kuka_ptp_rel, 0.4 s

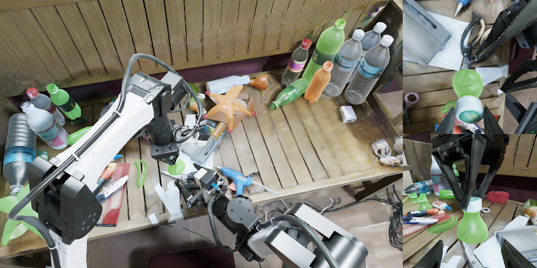R joints 51 123 40 82 0 0, 309 78 102, 62 78 -1, 78 -62 0, 66. L joints -24 121 115 -88 12 53, 345 126 141, -13 -16 -98, -96 -23 16, 32. Camera 52 13 797, 49 5 -87, 11 -99 0

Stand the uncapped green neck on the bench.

R: PTP_REL {A1 -0.05, A2 0.56, A3 1.85, A4 -1.30, A5 -0.03, A6 0.00}
R: GRIP(64.9)
L: PTP_REL {A1 -0.02, A2 0.29, A3 0.49, A4 -0.54, A5 0.08, A6 0.02}
L: GRIP(21.3)
